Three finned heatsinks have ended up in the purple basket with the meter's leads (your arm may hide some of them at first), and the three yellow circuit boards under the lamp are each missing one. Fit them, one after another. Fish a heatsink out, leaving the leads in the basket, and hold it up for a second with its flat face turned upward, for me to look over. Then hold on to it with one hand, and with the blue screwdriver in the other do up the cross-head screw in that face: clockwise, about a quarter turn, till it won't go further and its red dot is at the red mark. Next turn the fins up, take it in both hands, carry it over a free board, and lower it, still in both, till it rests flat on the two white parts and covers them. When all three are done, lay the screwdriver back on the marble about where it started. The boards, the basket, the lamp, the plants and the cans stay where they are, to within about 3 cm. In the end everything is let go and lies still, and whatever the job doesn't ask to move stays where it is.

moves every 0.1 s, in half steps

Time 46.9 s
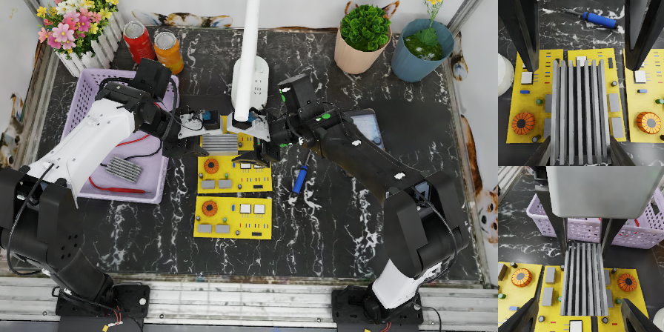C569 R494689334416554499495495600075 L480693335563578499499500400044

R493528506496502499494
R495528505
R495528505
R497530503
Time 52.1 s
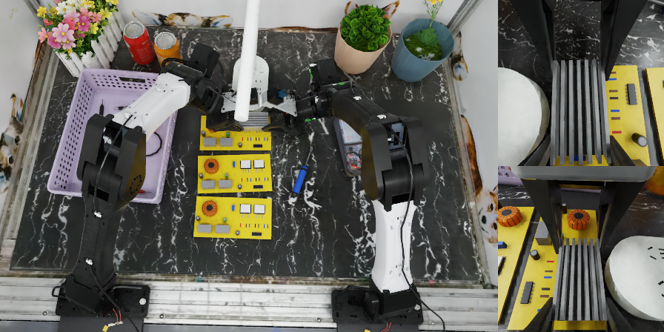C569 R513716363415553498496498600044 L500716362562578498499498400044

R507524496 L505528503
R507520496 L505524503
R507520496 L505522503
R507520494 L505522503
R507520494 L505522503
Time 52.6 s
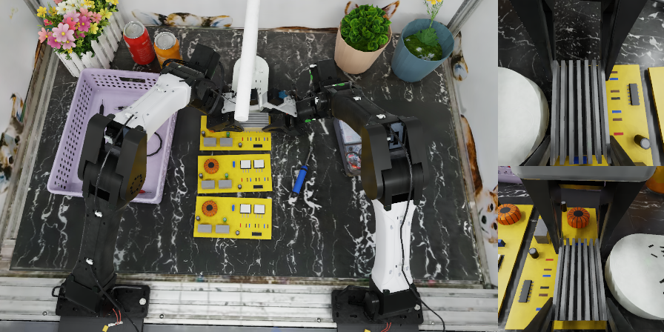C569 R513717363415553498497498600044 L500717362562578498499498400044

R505518495 L504520501
R503510497 L500514502
R501508496 L500510502
R501508496 L500510502
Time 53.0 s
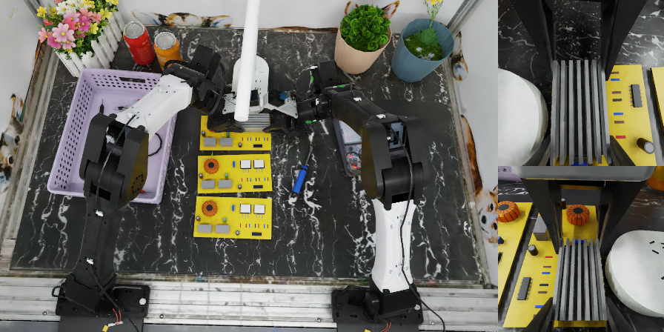C569 R513717363415553499497498600044 L500718362562578498499498400044

R501508496 L500510502
R501508496 L499510502
R501508496 L500510500
R501508498 L498510500
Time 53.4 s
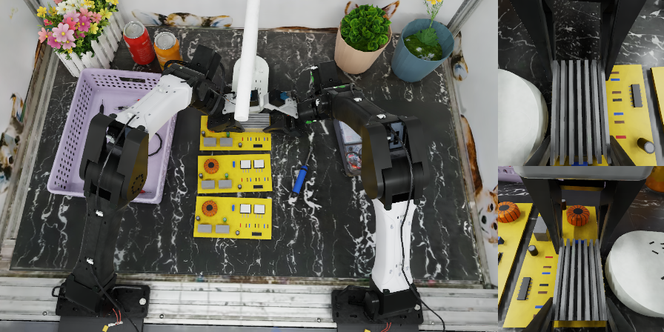C569 R513717363415552499497498600044 L500718362562578498498498400044

R501508496 L500510500
R501508496 L500510500
R501506498 L498508500
R501506498 L498508500
R501506498 L500508500
R501504498500500498490 L500506502
L500504502500500500490
R501502498500500500516 L500504502500500500514
R501502498500500500516 L500504502500500500511
R501502498500500500515 L500504502500500500510
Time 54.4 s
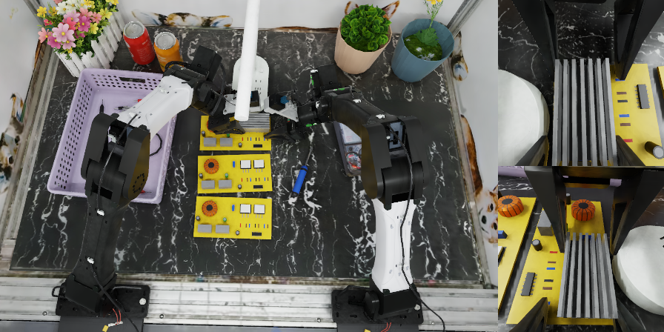C569 R514720361415553497495498600058 L501720363563578498498499400055

R496488509 L497494495
R497486513 L497484497
R497486513 L497484497
R497480513 L497478497
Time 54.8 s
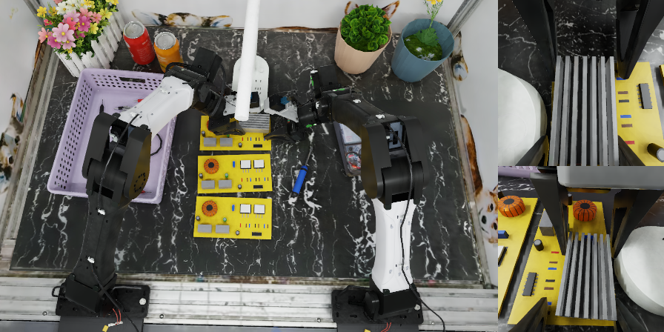C569 R514720361415552497495498600059 L501721363563578498498499400055

R497474515502504501500 L498472499502500500500
R495466515507504502500 L498464499
R496456517509502502500 L498456500506500499500
R496444519513502503500 L499444502507500496500
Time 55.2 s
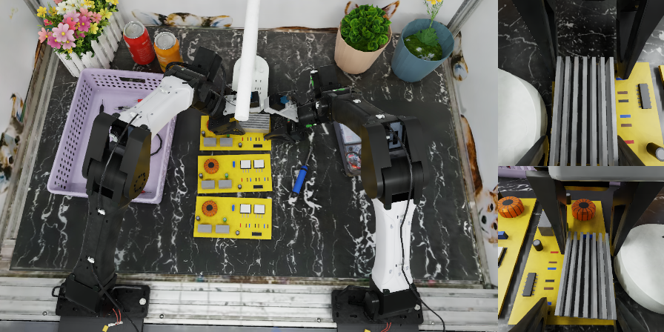C569 R514720361415553497496500600059 L501720363562578498498499400055

R494430520517502504500 L501432504511500495500
R495410522522502505500 L501422504513500495500
R493390524527502508500 L501416506515500494500
R494378520522508505500 L501418504513500495500
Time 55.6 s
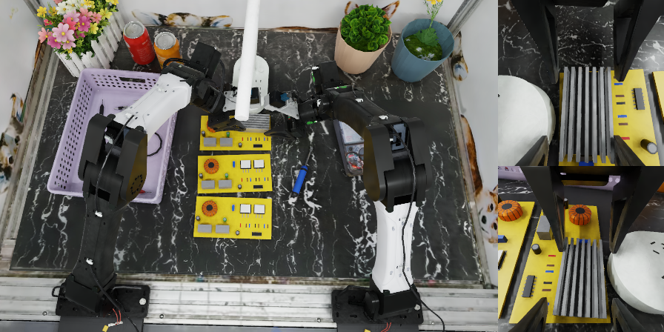C569 R514715362416554500497495600059 L501715364564577500498503400055

R498376517515516503500 L499422504513500495500
R502394508506528499500 L491422504509500496500
R504414501499538496500 L482418504507500496500
R508434498497548495495 L458420506
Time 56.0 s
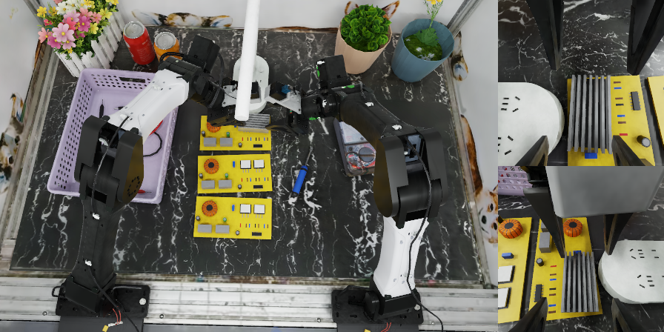C569 R515706361419558510509497600058 L501709365564576503497506400055

R507440502499552496495 L435424505502500500500
R506438507501556498500 L418434501
R505434511506558501500 L415442496498504499500
R504432509509560502500 L417448487497506497500
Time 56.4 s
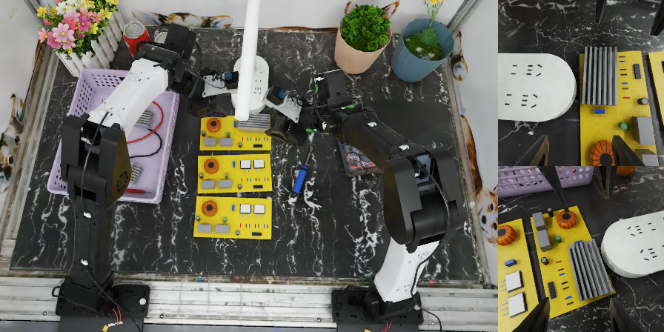C569 R517706356428565524533502594055 L488705368563578504499506400055

R504430507509560502500 L422448484497508495500
R503432505509560504500 L425444481499508494504
R503432503511562504500 L425440481498508492500
R506436499512562505495 L427438480498508492500
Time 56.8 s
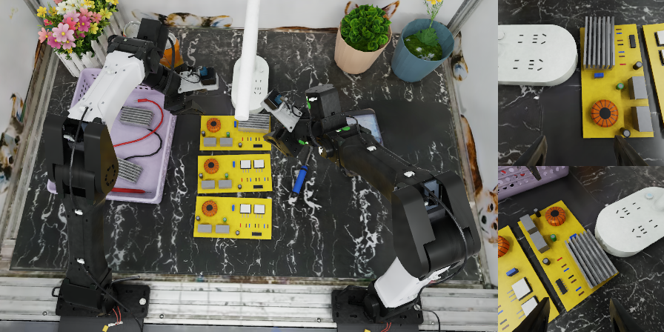C569 R517704351440570540557502582054 L475703369562578503498505400058

R507440496512564505495 L427438478498506492500
R509442496514564507500 L427444476498506492500
R511444495516566506500 L427454470496506493500
R515448492516566506500 L427458470496508493500
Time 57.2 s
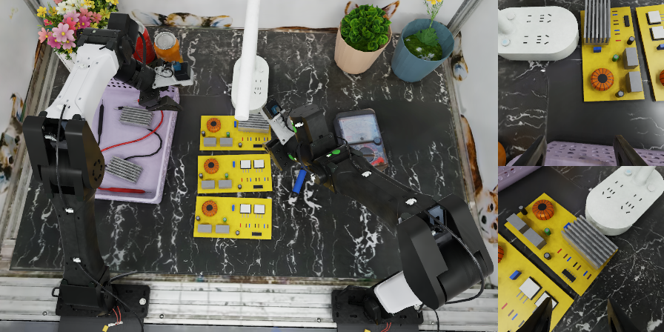C569 R517704344456573552576499565051 L461700370562578502498505400058

R517450492518566508500 L429464470496508493500
R522454489519568510495 L429472468494508493505
R525458486519568510495 L430488465492506494505
R528460481519568512500 L432500465490506492500
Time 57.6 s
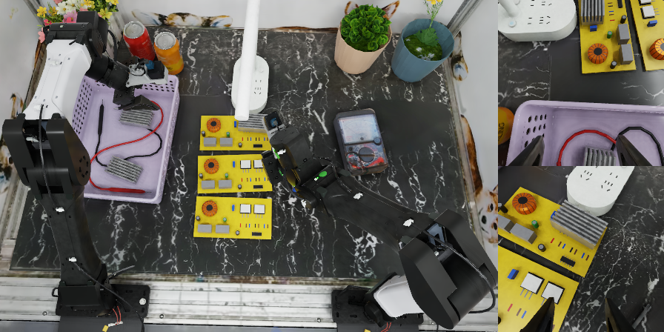C569 R519705337475574563590494543046 L448697369562578503496507400062

R534464478518568514500 L432510467488506493500
R542472471516570515500 L433518469488506493500
R546478470515570513500 L434524473488504493500
R550482468515570513500 L434528473488504493500
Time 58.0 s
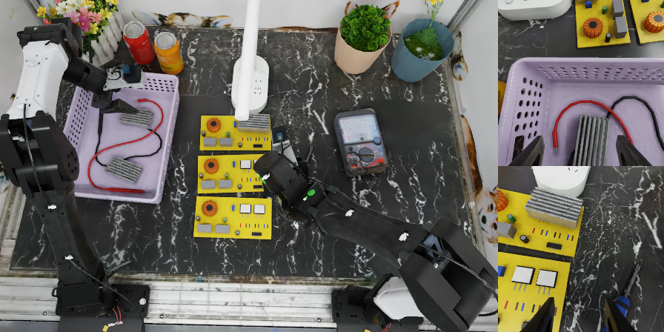C569 R523707330494572569598493516046 L435700368563578503495507400063

R554484467516568515500 L437528476488504495500
R544480479515554513500 L458520477490504494500
R545484481517550512494 L468520479488504495500
R539486484517546512494 L477520481488504495500
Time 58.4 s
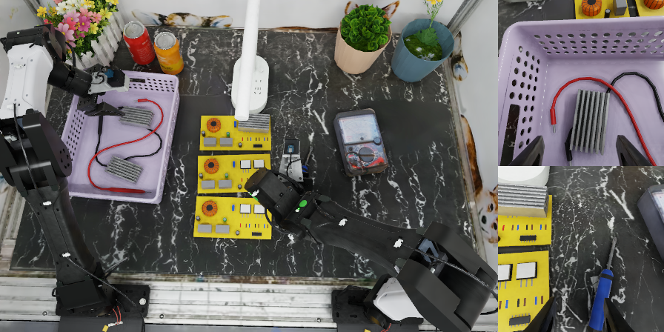C569 R528708325508571570600493495044 L427703368563577503495508400063

R537490481517542510500 L477522483486502495500
R530490489514534509500 L483520479486500495500
R525496494514528507500 L489516478485500495505
R522500499514522507500 L493512479486500495505
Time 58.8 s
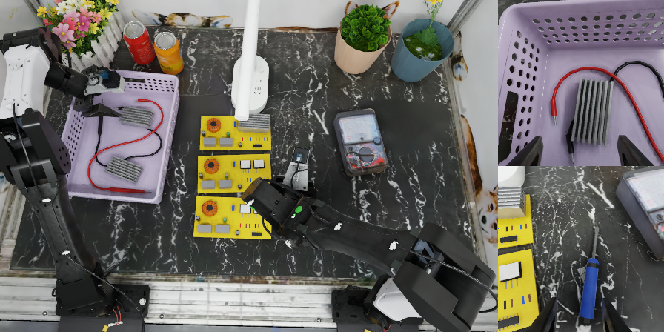C569 R532710321518569570598495480041 L424706369563577503494509401066

R516500500512518505500 L495512481487500497500
R513498501512516505500 L497514478485500495500
R507496504514514507500 L495512481485500495500
R507496502514514507500 L495512481486500495500
